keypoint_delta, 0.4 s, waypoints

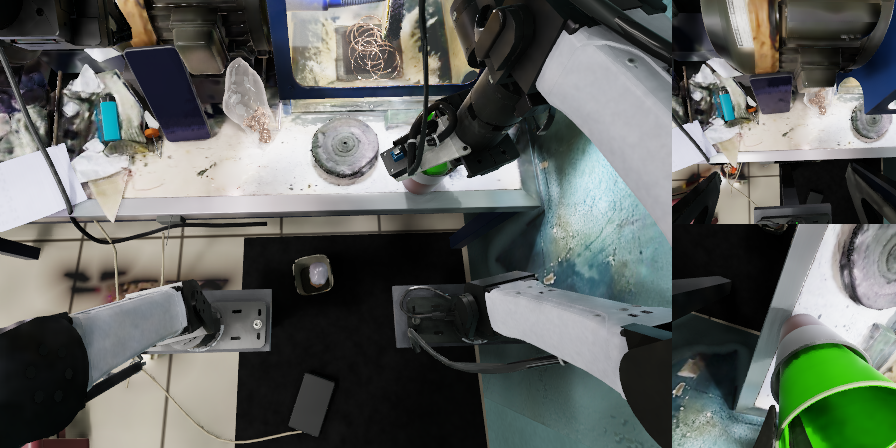R 162 452 224, -2 100 4, -38 -5 93, 7. L -255 278 276, 1 88 47, 100 -2 1, 91. Camera 975, 0 96 28, 100 0 0

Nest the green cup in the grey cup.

R500509498497500514500499505 L500500500504500500495500500
